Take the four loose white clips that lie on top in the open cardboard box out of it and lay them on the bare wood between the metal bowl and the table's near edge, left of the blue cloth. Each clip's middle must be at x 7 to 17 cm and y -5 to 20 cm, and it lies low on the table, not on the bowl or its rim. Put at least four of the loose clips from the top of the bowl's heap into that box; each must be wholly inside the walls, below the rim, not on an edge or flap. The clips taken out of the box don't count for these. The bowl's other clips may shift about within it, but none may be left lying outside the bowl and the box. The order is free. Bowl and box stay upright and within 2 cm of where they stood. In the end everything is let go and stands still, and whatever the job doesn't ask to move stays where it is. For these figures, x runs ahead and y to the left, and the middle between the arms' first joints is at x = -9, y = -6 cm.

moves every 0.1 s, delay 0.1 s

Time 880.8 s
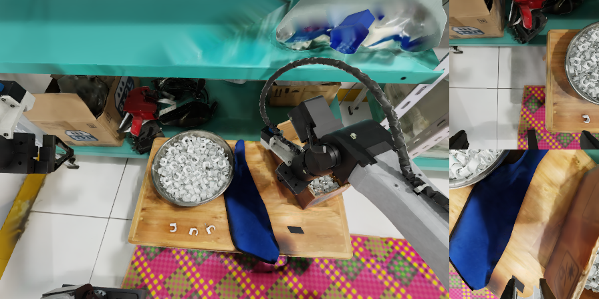C563 R529636299478596516574506567021 L409601302505589546600498494093

R463503495504503502490
R468500497504503502490
R468501500504504502490
R467506500503504502490
R461511497502503501490
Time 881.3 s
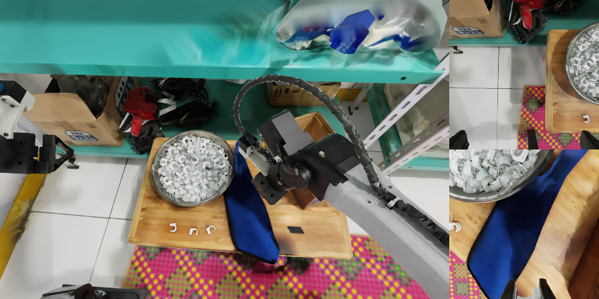C563 R517637295476595518574506567021 L409601302505589546600498494093

R467512499501503501490
R467512500501503501490
R465511500502504502490
R459512498503503502490
R464508500503503502490
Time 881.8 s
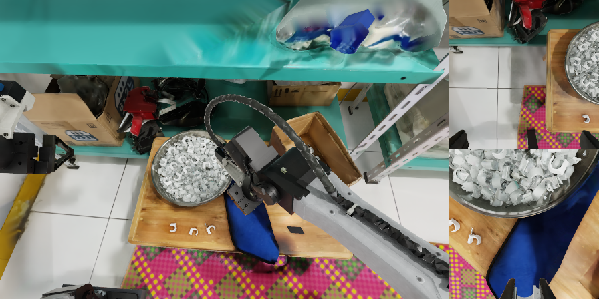C563 R503642290475595517572507568021 L409601302505589546600498494093

R464507502503503502490
R462506503504504503490
R454505502504503503490
R460503502504502504490
R460503503504503504490
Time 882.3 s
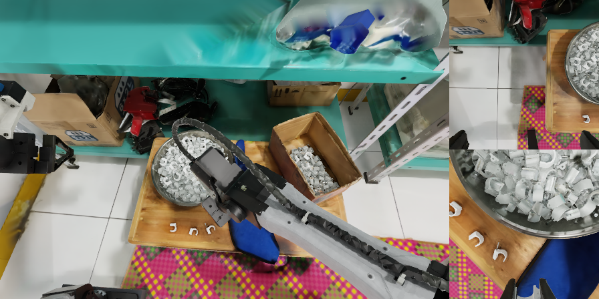C563 R489647285474595515571508570021 L409601302505589546600498494093

R460504503504503504490
R453505501504503504490
R460504501504502503490
R461504501504503503490
R460505502504503503490
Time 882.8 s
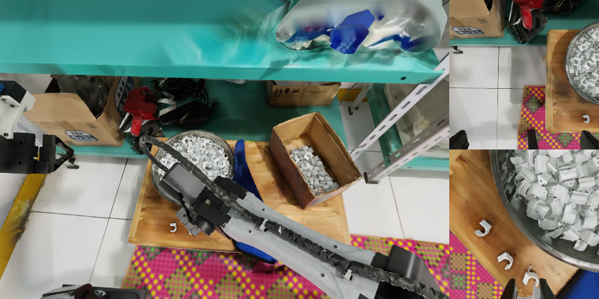C563 R475651282472595515570509571021 L409601302505589546600498494093

R453506500504502504490
R460506500503502503490
R461507499503502503490
R460508500503502503490
R455510499503502503490
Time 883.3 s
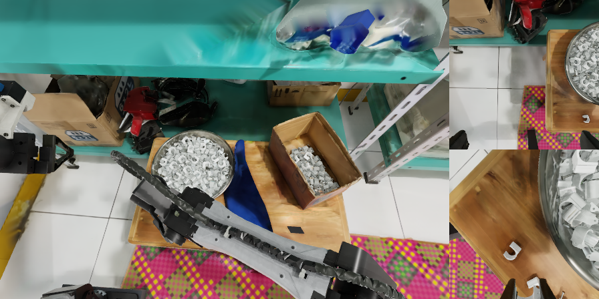C563 R462655279470594516569510572021 L409601302505589546600498494093

R463509498503502503490
R472514499502501501490
R479516502
R479518505502502500490
R481518504502501499490
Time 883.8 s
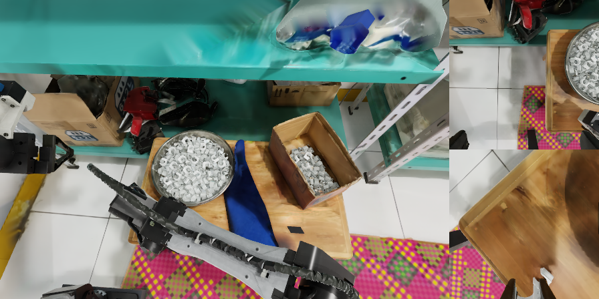C563 R451662276470594515567510573021 L409601302505589546600498494093

R483513503
R487510503
R491509504502502500490
R492509505
R492511505502502499490
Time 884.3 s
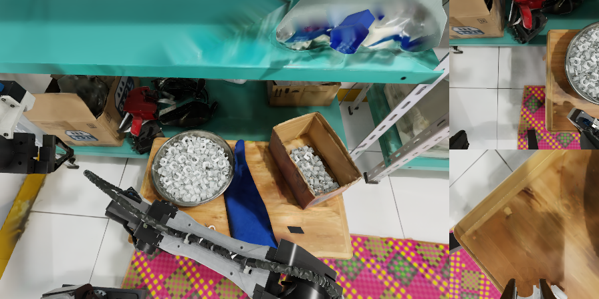C563 R448666275471595514567509574021 L409601302505589546600498494093

R492511505
R491511505
R492508505
R492505505
R492504505
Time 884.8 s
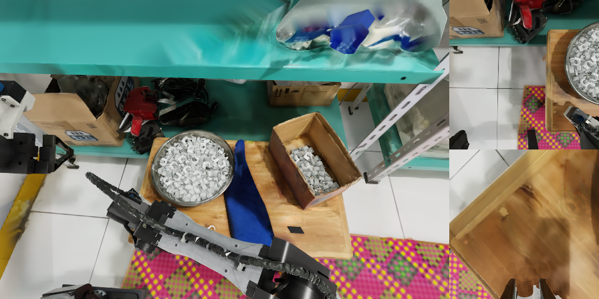C563 R448669275473595514567509574021 L409601302505589546600498494093

R493503505
R493504504
R493504504
R493503504
R495500503
R497497503
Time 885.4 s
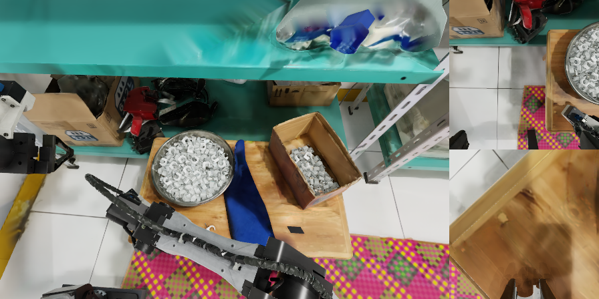C563 R447670276473595515568508573021 L409601302505589546600498494093

R499497502
R499498501
hold
hold
hold
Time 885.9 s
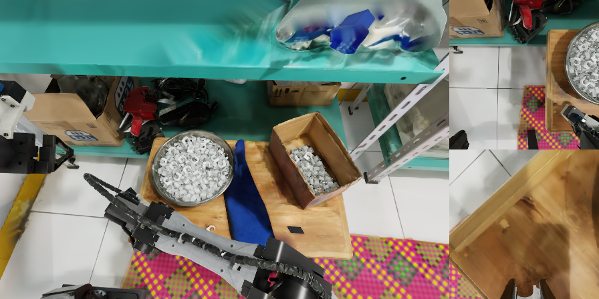C563 R446670277472594517568508573021 L409601302505589546600498494093

hold
hold
R501500499499500499515
R501500499499500499515
R501501499499500499512
R503504498
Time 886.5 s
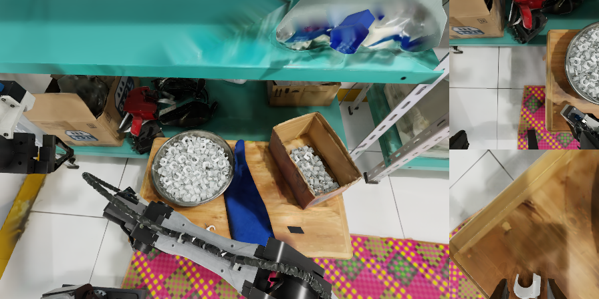C563 R445669277471594517568508573034 L409601302505589546600498494093

R504504498
R503504498
R502495499500500500500
R501487499501500502500
R501471501502499503500
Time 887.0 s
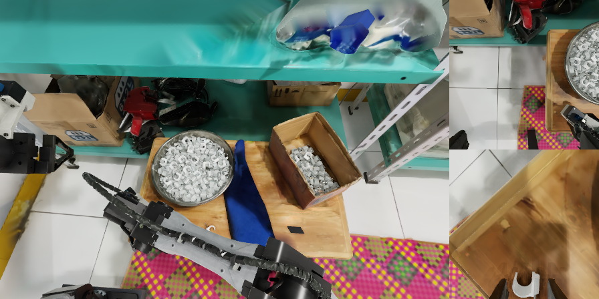C563 R446669277472595516568507573035 L409601302505589546600498494093

R501456502504498505500
R509443517506496506500
R514430533509495509500
R518435542510494509500
R522448549510494509500
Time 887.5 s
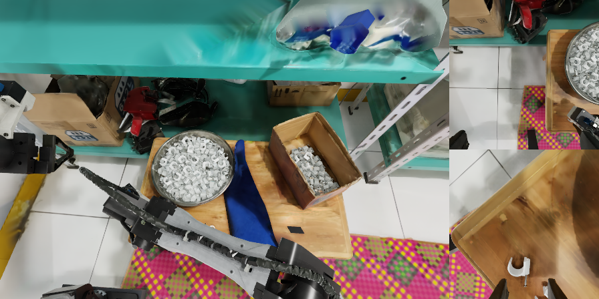C563 R449661280471594518566506575035 L409601302505589546600498494093

R523463546509493507500
R515475529507493505500
R513477526507492505500
R513473529507492506500
R516470535508492507500
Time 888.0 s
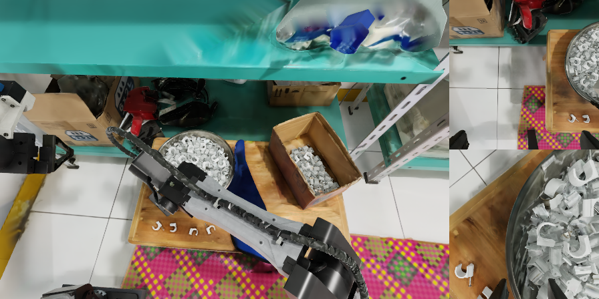C563 R458655296468592523564503577035 L409601302505589546600498494093

R513469531508494507500
R515467533509494508500
R514467532509493508500
R515467535509492508500
R511469528508493507500
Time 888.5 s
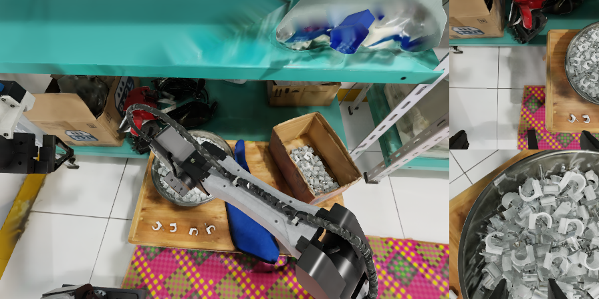C563 R465653308465590525560501580035 L409601302505589546600498494093

R510472528508495507500
R506474525507496507500
R504476524507497507500
R502478522507498506500
R502482520506499505500
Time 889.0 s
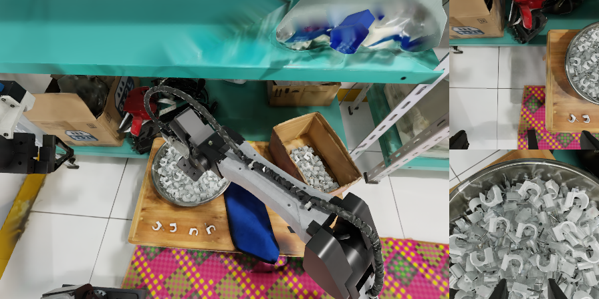C563 R471651317463589527559500581035 L409601302505589546600498494093

R500488515504498504500
R498493512503498504500
R498499509502498503500
R499503508
R499503508501499502500
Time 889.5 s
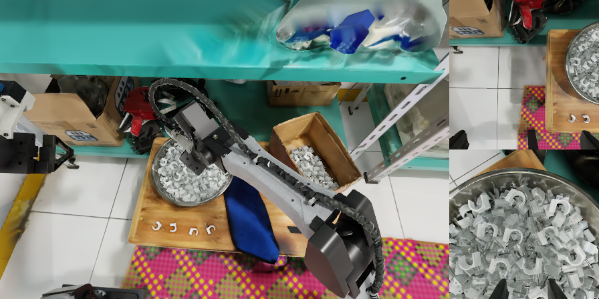C563 R472650320462588529559499581035 L409601302505589546600498494093

R499503508
R500502507
R499499507
R499496507502499502500
R498495506502499502500
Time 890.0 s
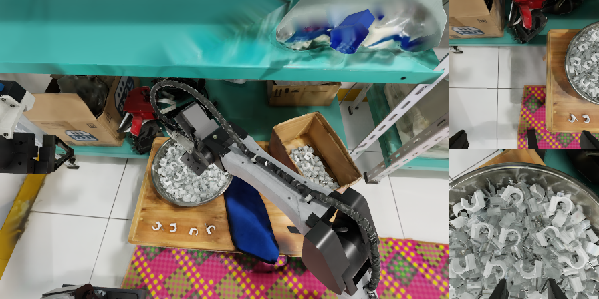C563 R472652321462588528559500581035 L409601302505589546600498494093

R498496506502499502500
R498495506502499502500
R498494506502499503500
R498494505502499502500
R498496503
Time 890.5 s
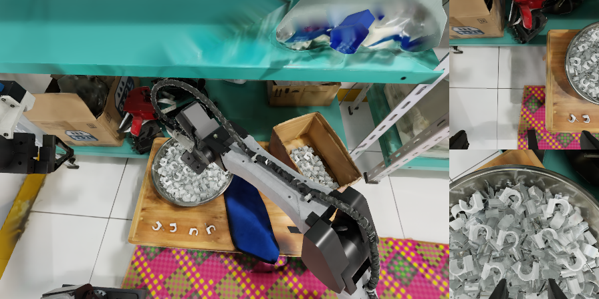C563 R472652322462588529559500581035 L409601302505589546600498494093

R498497501
hold
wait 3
R500507499499500499500
R500513500498500499500
R500517499497500498500
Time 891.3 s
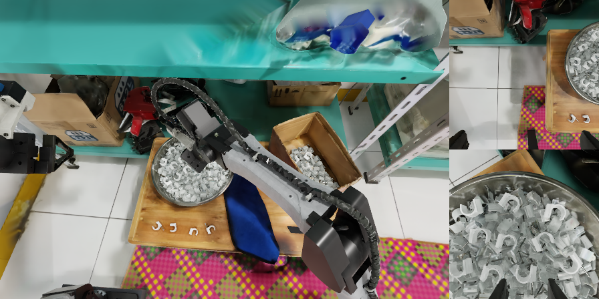C563 R472651322460587529558499581035 L409601302505589546600498494093

R501518499497500498500
R501515499497500498500
R501511499
R501511500498500498500
R501511500
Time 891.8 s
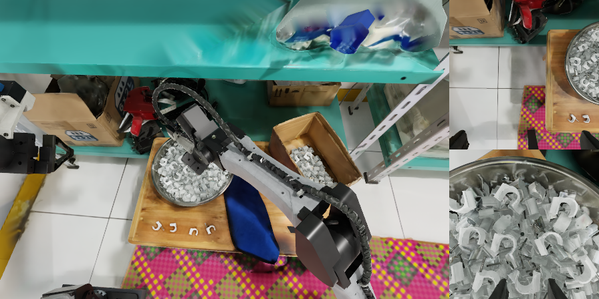C563 R472656322462589526558501581035 L409601302505589546600498494093

R501511500
R502508499
R502506499
R502505498
R503505498
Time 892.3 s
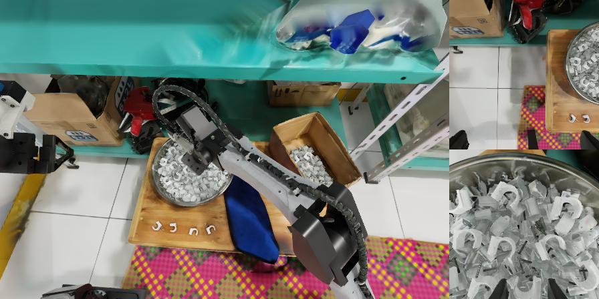C563 R471658323462589526558501581035 L409601302505589546600498494093

R503506498
R503506498
R503506498
R503506498
R503505498
R502504499
R501502500
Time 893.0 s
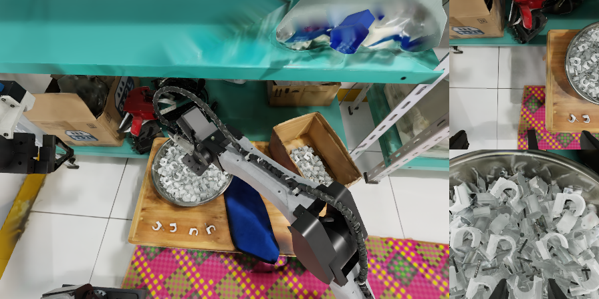C563 R472659322463589526558501581035 L409601302505589546600498494093

hold
hold
R501501500499500499477
R501500500500500499477
R501499500500500500487
R501499500500500500491
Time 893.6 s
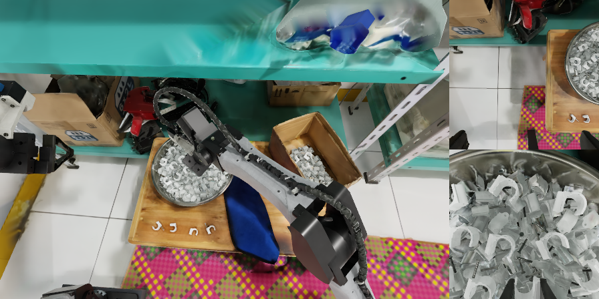C563 R472660322463589525558501581022 L409601302505589546600498494093

R501499500500500500491
R501499500500500500491
R500499500
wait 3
R500492500
R500484500502500502490
R501470500503502502490
R500455501505503504490
R513449499505506504490
R525443498506508504490
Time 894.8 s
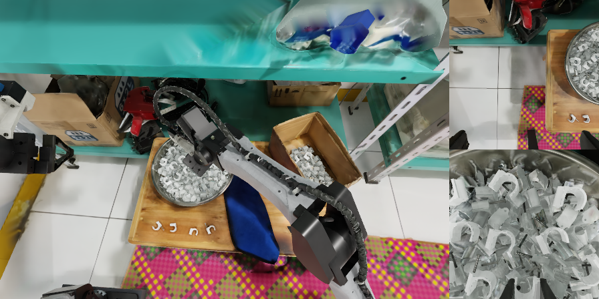C563 R473658322465590525558501581022 L409601302505589546600498494093

R532446497506509504490
R539457496505510503490
R542469495504510502490
R543476494504510501490
R528476498505508502490
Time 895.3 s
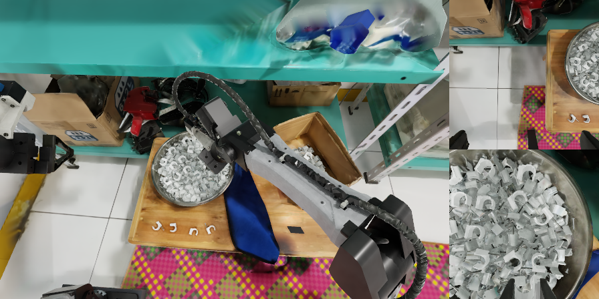C563 R489647319468590529567499575022 L409601302505589546600498494093

R526472500507508503490
R529471499507508504490
R538472496506509503490
R529473500506508504490
R528472501507508504490
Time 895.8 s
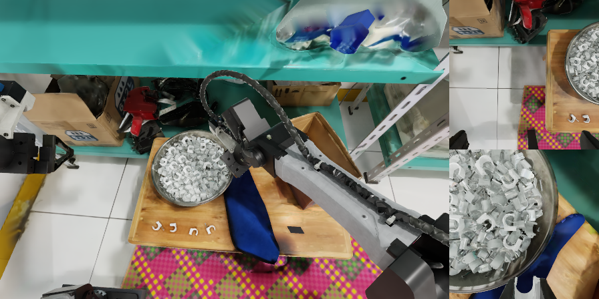C563 R501644317471590533572498569022 L409601302505589546600498494093

R530475498506508503490
R538476495506509502490
R529476498506507502490
R530477497506507502490
R532480496505507502490
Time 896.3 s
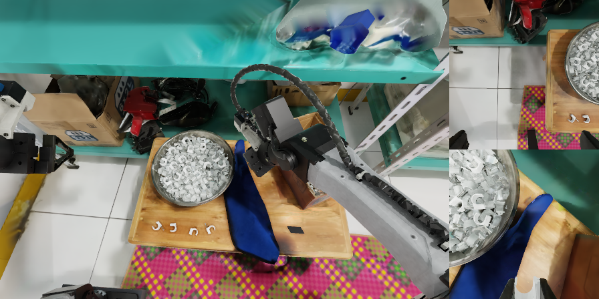C563 R515638316474589539579496561022 L409601302505589546600498494093

R541482494505508501490
R531482497505506501490
R530482497505505501490
R532485496505505500490
R541487494504507500490
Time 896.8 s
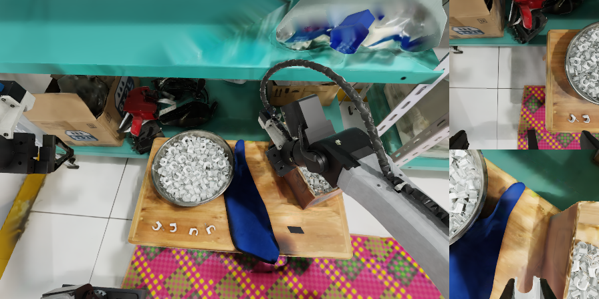C563 R529636315479588542585495553022 L409601302505589546600498494093

R531486495504505500490
R530486496505505500490
R532489496504504500490
R539491495504506500490
R530489497505504501490
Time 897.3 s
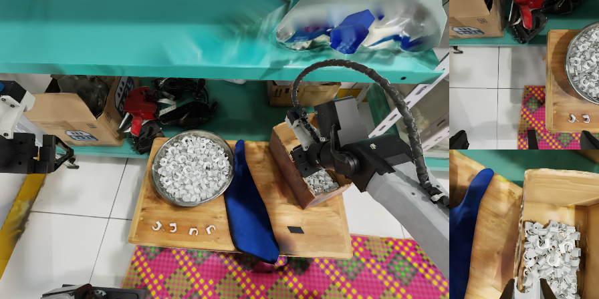C563 R543636315484588545589494545022 L409601302505589546600498494093

R524497496503503501490
R523506496501503501490
R527512497500505501490
R521521499497504500490
R509527502494502500490
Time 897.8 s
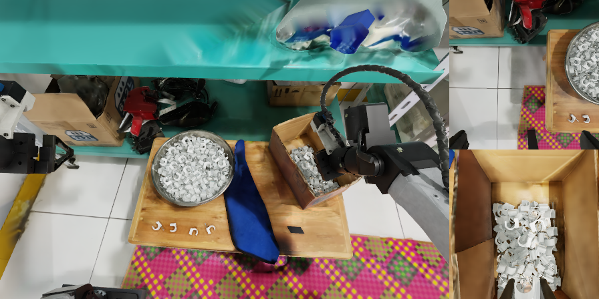C563 R557640313489590542593494536022 L409601302505589546600498494093

R500534503491499500490
R498528502493499501490
R497523501494499501490
R497517502496499501490
R497519502496499501490
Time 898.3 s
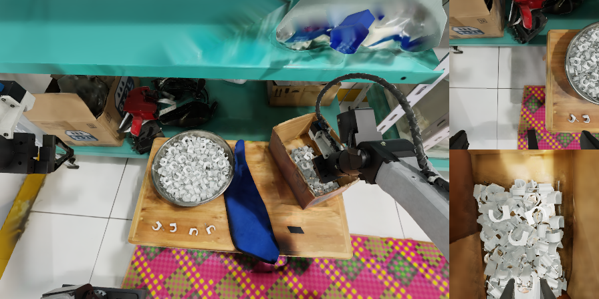C563 R559652312491595531593497536022 L409601302505589546600498494093

R498517503496499501490
R497512503498500501490
R498508503499500501490
R497506504500500501490
R497505504500500501490
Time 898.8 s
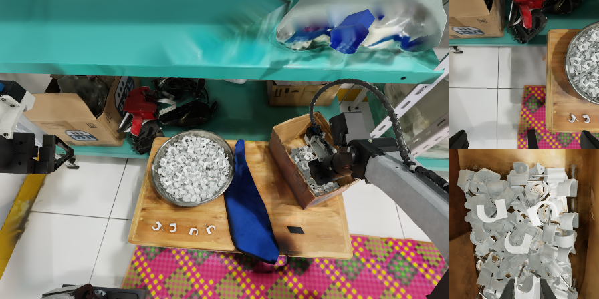C563 R559660312491597523593500536022 L409601302505589546600498494093

R497506503499500501490
R497506503
R497504504499500501490
R497501504
R497498504
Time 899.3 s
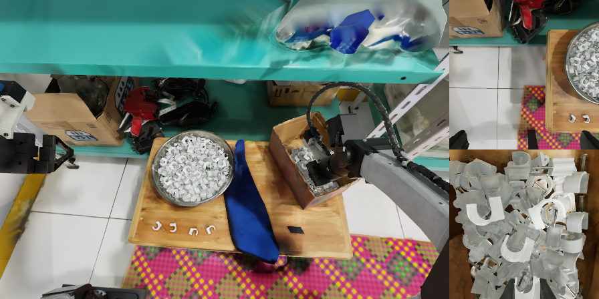C563 R559663312492598520593501536021 L409601302505589546600498494093

R497497504
R497497504
R497497504
R498497503
R498498502
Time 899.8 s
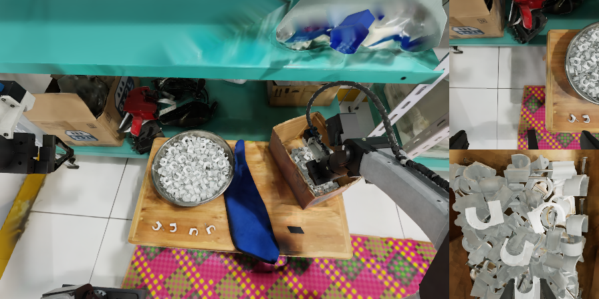C563 R559663312491598520593501536021 L409601302505589546600498494093

R498498502
R499498501
R499498501
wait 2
R500499501501500500515
R500499501501500500515
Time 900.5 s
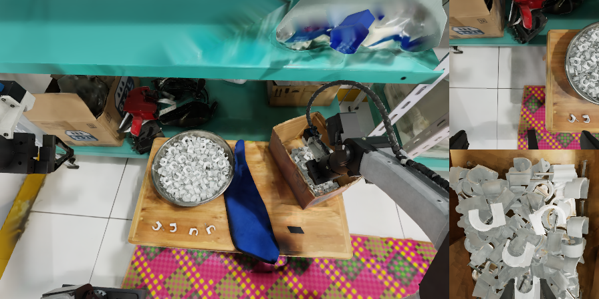C563 R559663312491597520593501536023 L409601302505589546600498494093

R500499501501500500511
hold
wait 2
R500489499503500500500
R500478499507500500500
R500461500510500501500
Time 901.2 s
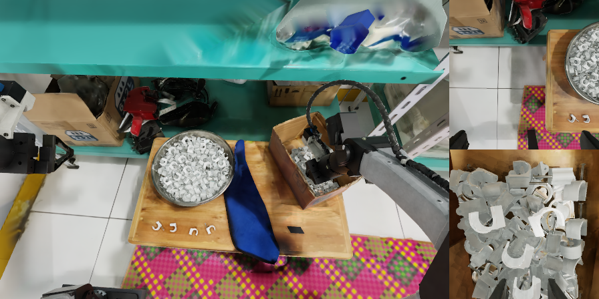C563 R559662313490597522593501536035 L409601302505589546600498494093

R501448499511500501500
R501439497508500500507
R500432496504500500507
R503432494501500500537
R507437487498500500533
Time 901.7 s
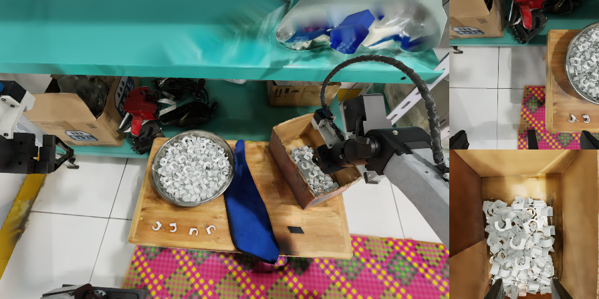C563 R558640316489593536593497536049 L409601302505589546600498494093

R510453480496500500536
R513464477495500499520
R510481479494499499511
R506491484495499499500
R503497488496498499500
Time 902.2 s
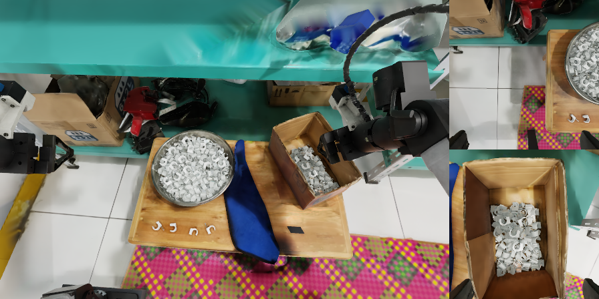C563 R561622314489593536594497535092 L409601302505589546600498494093

R502499491
R502498494
R502497496
R502496498
R501496499
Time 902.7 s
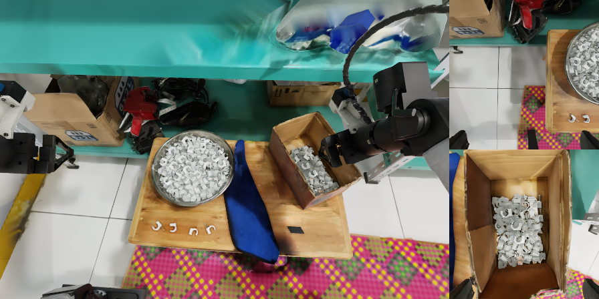C563 R561623312490594533593498536092 L409601302505589546600498494093

R500497499
R500498499
hold
hold
hold
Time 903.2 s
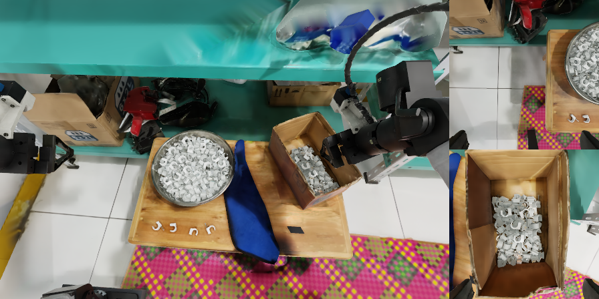C563 R562621312490594534593497537092 L409601302505589546600498494093

hold
hold
hold
hold
hold
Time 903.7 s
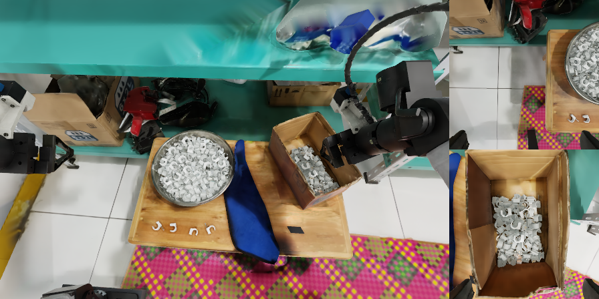C563 R562621312490594534593497537092 L409601302505589546600498494093

hold
hold
hold
hold
hold
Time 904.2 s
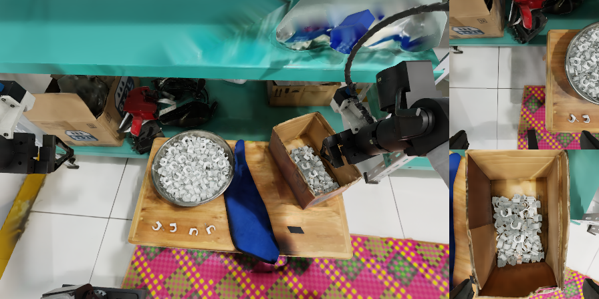C563 R562621312490594534593497537092 L409601302505589546600498494093

done
